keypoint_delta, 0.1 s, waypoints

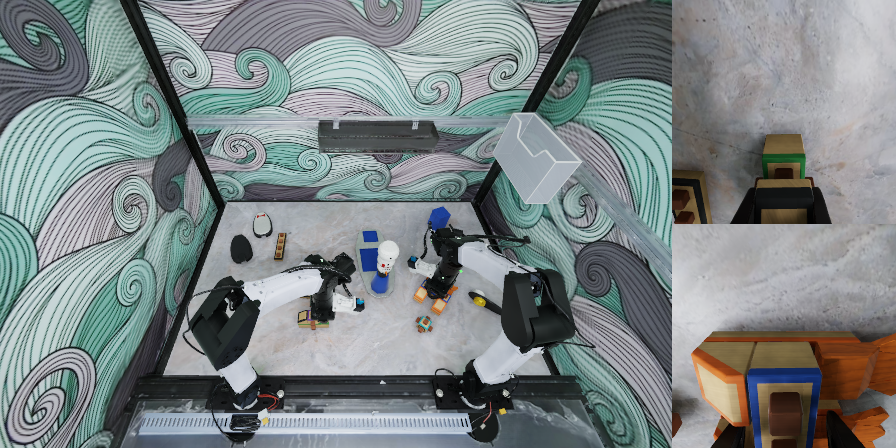R 331 823 427, 0 100 2, 64 -1 77, 48. L -33 806 335, -1 100 1, 1 1 -100, 31. Camera 869, 0 75 66, 100 0 0

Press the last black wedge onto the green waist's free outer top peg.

R500500500503500503497501497 L498507499501500531501500470
